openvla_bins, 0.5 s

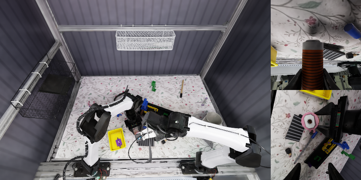R 89 208 699, -22 28 93, -37 -91 18, 52. L 8 261 814, 24 90 37, 93 -32 16, 37. Camera 872, 0 -63 -78

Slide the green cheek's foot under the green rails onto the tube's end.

157 124 135 113 142 195 140 145 117 123 161 187 156 0
